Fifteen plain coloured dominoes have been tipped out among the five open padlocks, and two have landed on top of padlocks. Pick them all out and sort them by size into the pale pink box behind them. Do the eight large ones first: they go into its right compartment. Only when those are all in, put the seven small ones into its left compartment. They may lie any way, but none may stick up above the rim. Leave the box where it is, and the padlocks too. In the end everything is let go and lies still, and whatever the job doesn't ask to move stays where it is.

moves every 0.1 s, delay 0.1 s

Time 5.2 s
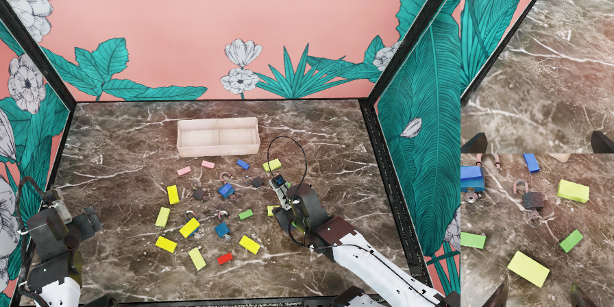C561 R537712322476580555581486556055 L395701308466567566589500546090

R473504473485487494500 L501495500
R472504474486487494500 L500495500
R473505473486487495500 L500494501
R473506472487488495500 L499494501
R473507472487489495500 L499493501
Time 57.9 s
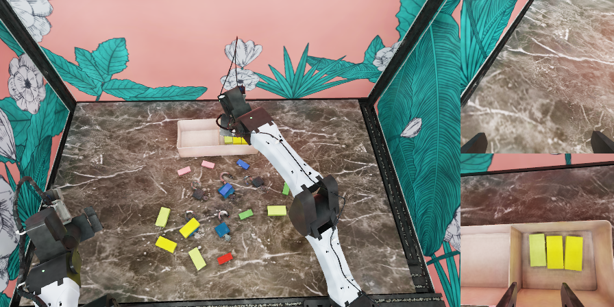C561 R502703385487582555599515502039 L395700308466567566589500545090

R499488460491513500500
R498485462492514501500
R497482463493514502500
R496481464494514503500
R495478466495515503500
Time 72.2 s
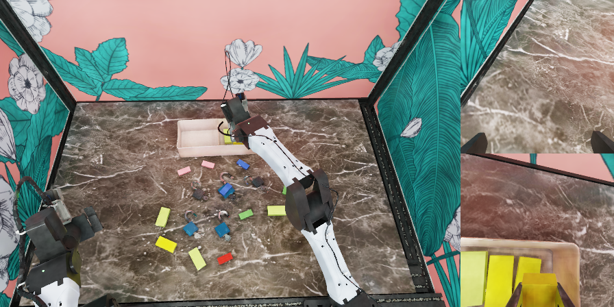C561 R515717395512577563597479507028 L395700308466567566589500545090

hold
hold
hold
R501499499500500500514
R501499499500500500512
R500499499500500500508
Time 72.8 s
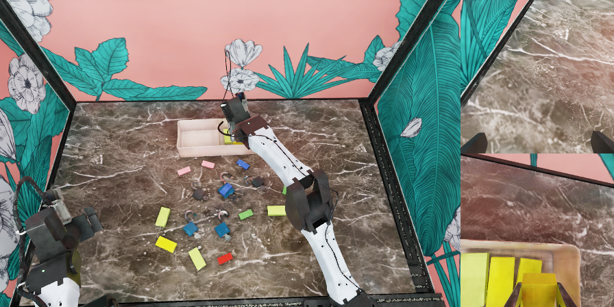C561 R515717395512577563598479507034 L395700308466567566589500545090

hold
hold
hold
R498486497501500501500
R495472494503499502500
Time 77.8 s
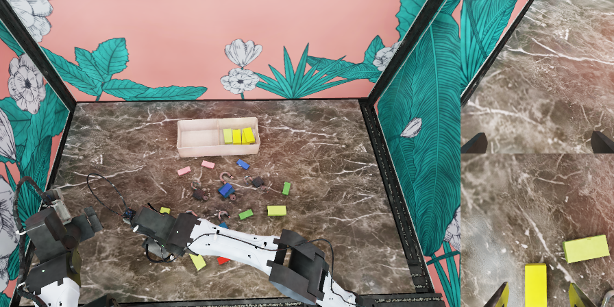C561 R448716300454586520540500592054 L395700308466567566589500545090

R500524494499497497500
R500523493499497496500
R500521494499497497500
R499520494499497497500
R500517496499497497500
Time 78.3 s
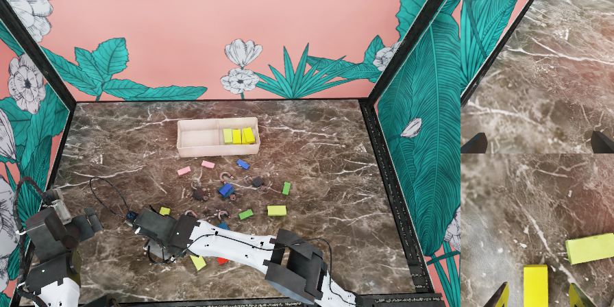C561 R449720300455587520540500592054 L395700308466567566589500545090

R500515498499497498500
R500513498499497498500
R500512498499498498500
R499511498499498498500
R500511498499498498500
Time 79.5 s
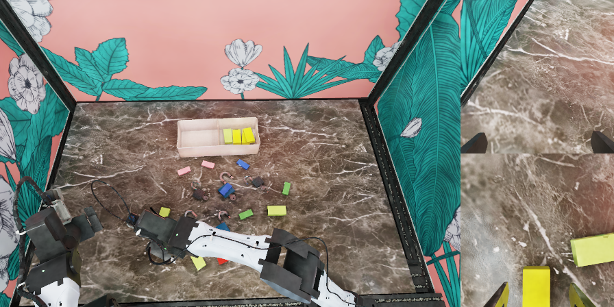C561 R449724299457588519538499592054 L395700308466567566589500545090

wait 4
R499504499
R499508498
R499510498
R499509498
R498508498
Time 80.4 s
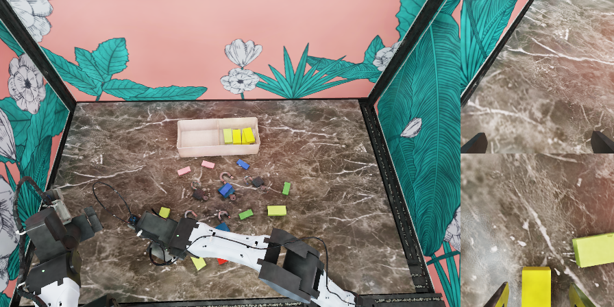C561 R450727299457588519538499592054 L395700308466567566589500545090

R498508498
R498509498
R498511498
R498508498
R498504498
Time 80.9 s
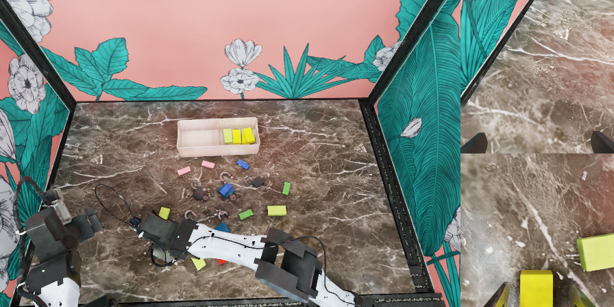C561 R450730299457588519538499592054 L395700308466567566589500545090

R498501498
R498500498
R498501498
R499501498
R499501498
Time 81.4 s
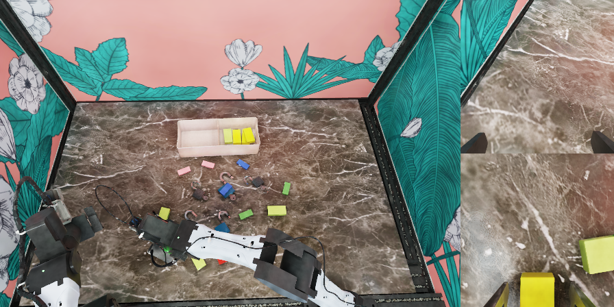C561 R449730299457588519538499592054 L395700308466567566589500545090

hold
hold
R500500500499500500462
R500500500499500500462
R500499501500500500480
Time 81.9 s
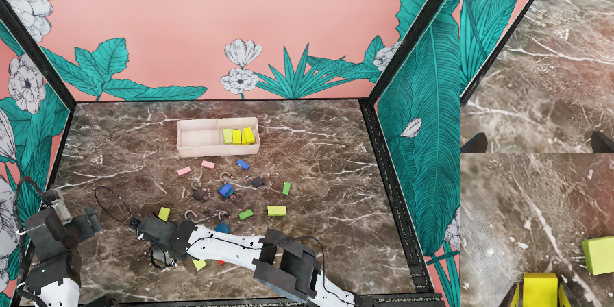C561 R449731299457588518538499593032 L395700308466567566589500545090

R500499501500500500489
R500499501500500500489
R500499501500500500489
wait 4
R496486502501500502490
R493474504502500504490
R490456505502500506490
R490442505503500508490
R499430510503500507490
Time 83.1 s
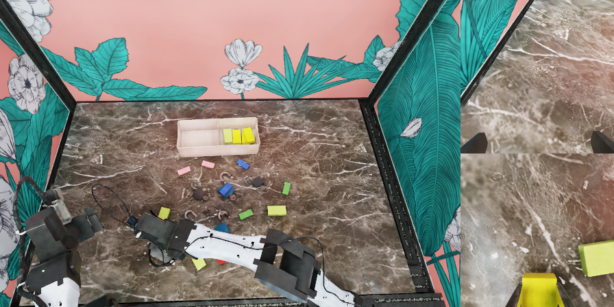C561 R447726299455587519538499593028 L395700308466567566589500545090

R509421515503501505490
R516421521502501505490
R523427529502502505490
R528444529501504503490
R528456526500505503490
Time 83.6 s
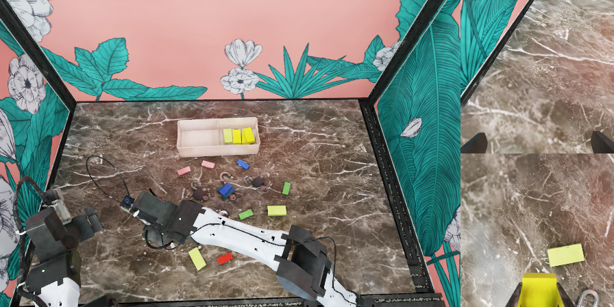C561 R450705309452585522542500591028 L395700308466567566589500545090

R525462523500506504490
R523461523500506505490
R521459525501507507490
R521458527501508508490
R521459528501509509490
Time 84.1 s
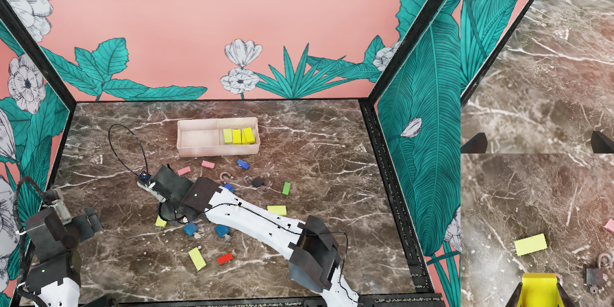C561 R459701320454586524550502587028 L395700308466567566589500545090

R520460528501510509490
R520461528501511509490
R520462528501511510490
R520464528500512510490
R520465529500512510490
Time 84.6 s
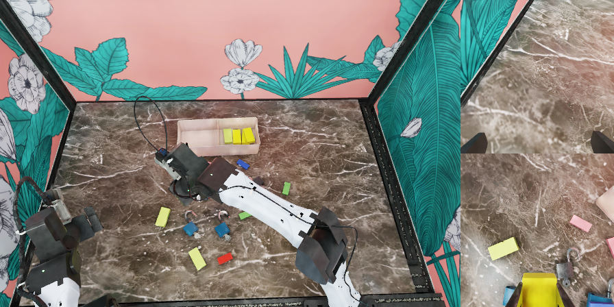C561 R467697333454584529562507578028 L395700308466567566589500545090

R519468530500512510490
R519472530500512509490
R519480530499513508490
R518487531499513507490
R517493531498513507490
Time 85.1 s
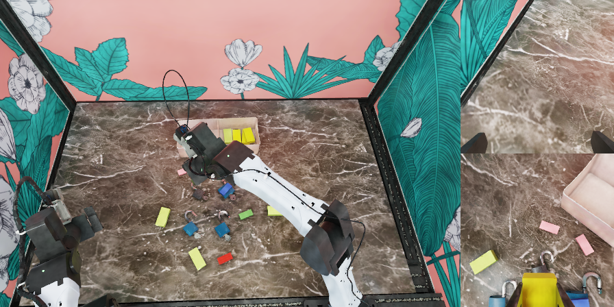C561 R475693346454582534573513567028 L395700308466567566589500545090

R516498533498513506490
R515499534498513507490
R515496535499513508490
R515492535500514508490
R514489536501514509490
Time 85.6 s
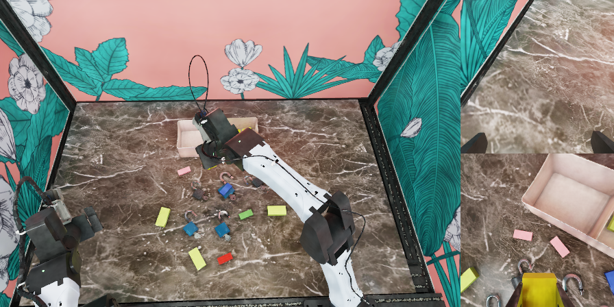C561 R483696358458582538583519552028 L395700308466567566589500545090

R513490537501513509490
R514493536501513508490
R515496536500513508490
R515497536500513508490
R514498536501513508490
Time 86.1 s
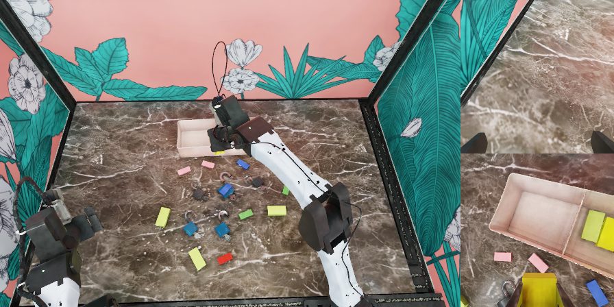C561 R489697371459581543589525538028 L395700308466567566589500545090

R515499535501512508490
R514500534501512507490
R513501535501512507490
R513503535502511507490
R513506533501511507490
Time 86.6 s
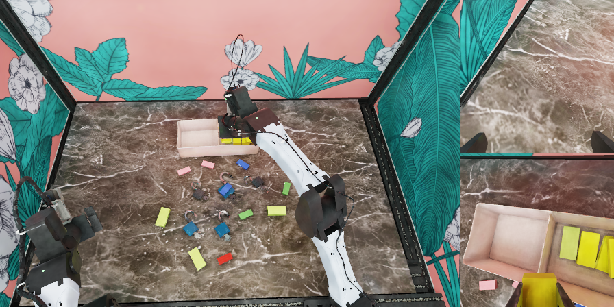C561 R495702384462580547592531523028 L395700308466567566589500545090

R512510532501510506490
R510511532502510506490
R507517527501509506490
R504519523501508505490
R501511518503507505490
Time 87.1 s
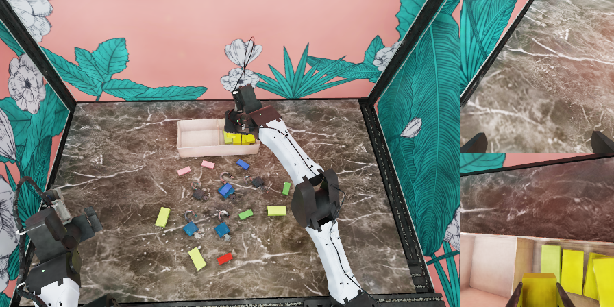C561 R500712394465580548593535511028 L395700308466567566589500545090

R499507514503505504490
R498504510504503503490
R499508508503502502490
R499514506
R499513505501502501490
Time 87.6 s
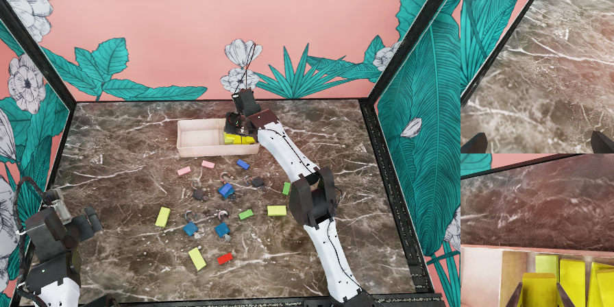C561 R500718396465579549593537507028 L395700308466567566589500545090

R499511505
R500509504
R501509504501501501490
R501505504
R498501504
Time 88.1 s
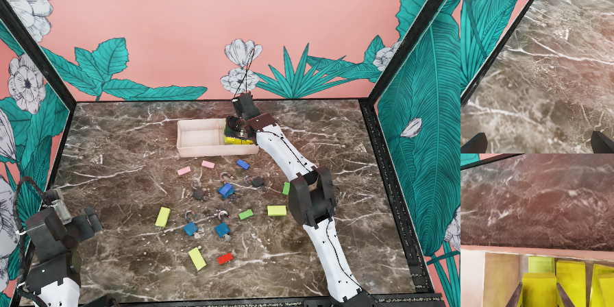C561 R500722396465580548593537506028 L395700308466567566589500545090

R496500503
R496500503
R498500503
R500500504
R500499504
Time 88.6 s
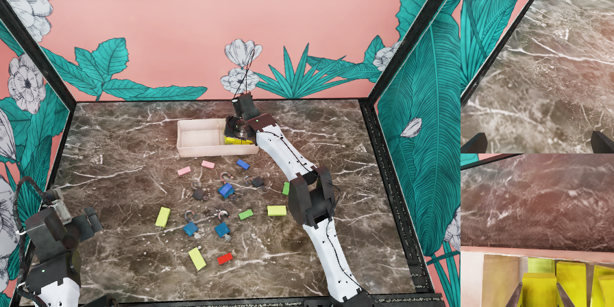C561 R500723396465580549593537505028 L395700308466567566589500545090

R500499504
R500499504
R500499503
hold
hold
hold
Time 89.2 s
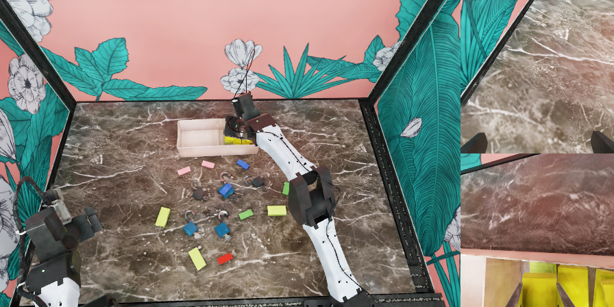C561 R499722397464579550592538505028 L395700308466567566589500545090

hold
hold
R501499500500500499514
R501500500500500499512
R501500500500500499508
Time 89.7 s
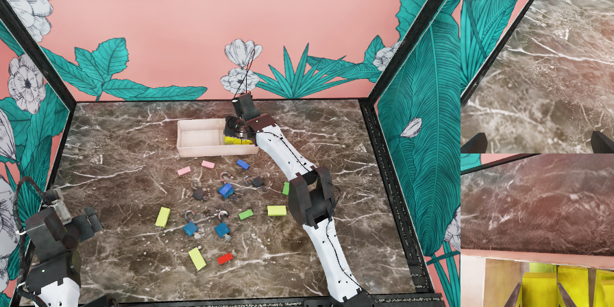C561 R499722397464579550592538505034 L395700308466567566589500545090

hold
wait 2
R499487503502500501500
R497474506504500502500
R496462504504500502500
R496455501503499502500
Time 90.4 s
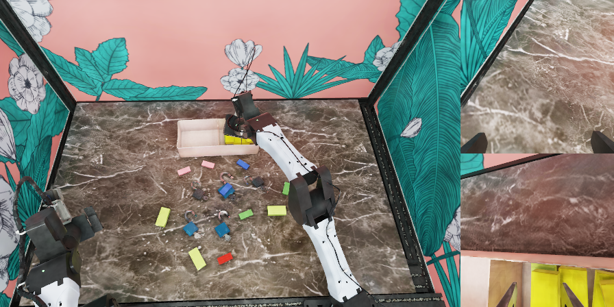C561 R499717398464577553592539506039 L395700308466567566589500545090

R495461485
R493469470
R492478458496499499500
R487465459
R485454464505499502500
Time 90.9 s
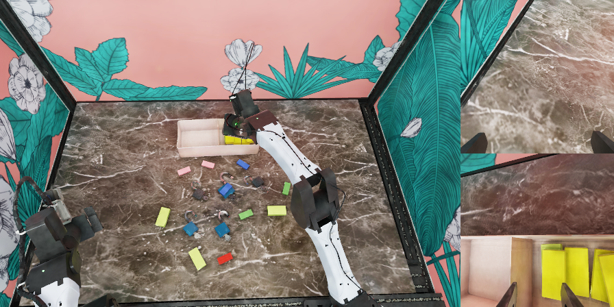C561 R498714388466581547593536505039 L395700308466567566589500545090

R486453469508499503500
R488459470508498502500
R489465470507498502500
R488468470507497501500
R488469469507497501500
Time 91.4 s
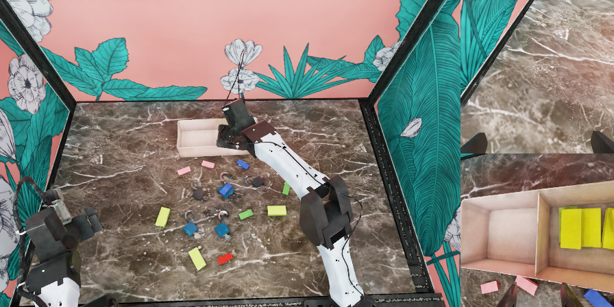C561 R495707376465581548593535509039 L395700308466567566589500545090

R487469468507496500500
R488469468507496500500
R489470468507496500500
R490473467507496500500
R490474467507496499500
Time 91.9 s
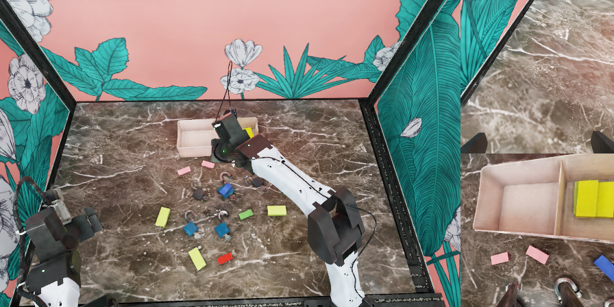C561 R491703361465581548594531516039 L395700308466567566589500545090

R490476467506496499500
R490476467506496499500
R492478467506495499500
R492480466506495499500
R492480466506495498500
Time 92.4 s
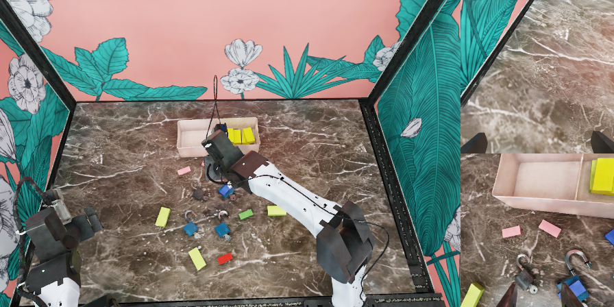C561 R487701347466581547594526524039 L395700308466567566589500545090

R491481466506495498500
R492482465506495498500
R494485465505496498500
R495486465505496498500
R495488465505496497508
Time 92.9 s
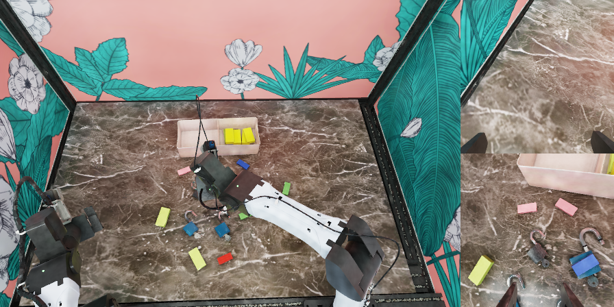C561 R483699332465581548592520533039 L395700308466567566589500545090

R496489465504496497508
R497490465504496497509
R498492465503497497505
R499494464503497497507
R499495464503497497505
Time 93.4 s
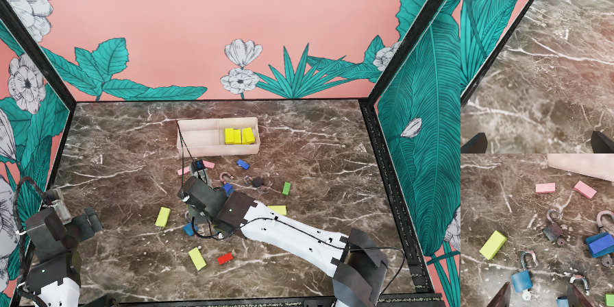C561 R478699318465581547590515542052 L395700308466567566589500545090

R499498464503497496500
R499498466503498496500
R499502467503498496500
R500506468503498496500
R501513469502498495500
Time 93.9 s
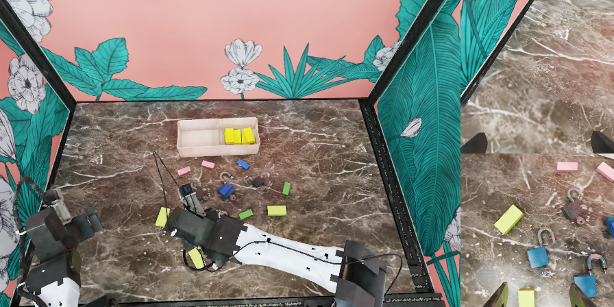C561 R475703304466582547587509549054 L395700308466567566589500545090

R501518471502499495500
R500525474502499494500
R500531477502499494500
R501526486502500495500
R501524491502500497500
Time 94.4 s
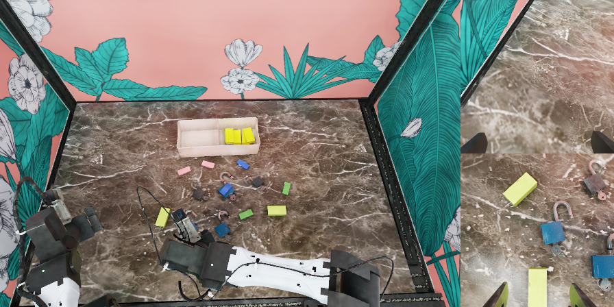C561 R474711293469583545585503553054 L395700308466567566589500545090

R500519495503500499500
R500520494503500499500
R500516495
R501514498
R502511501
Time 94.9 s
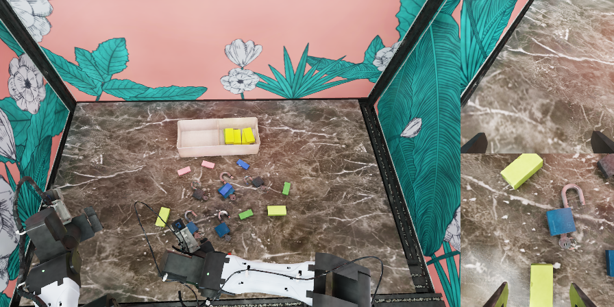C561 R474718290470584546584500555054 L395700308466567566589500545090

R503512501
R504513501
R504513502
R504512502
R504512502
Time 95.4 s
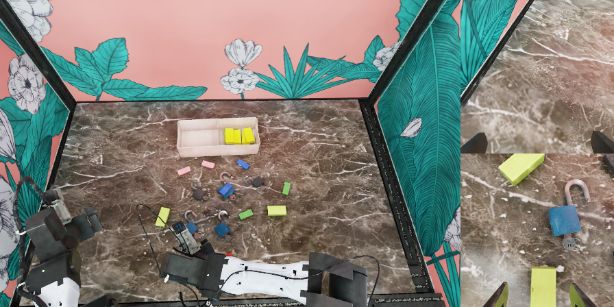C561 R474722291469583546584501554054 L395700308466567566589500545090

R504509502
R505507502
R505504502
R505504502
R505504501501501497500
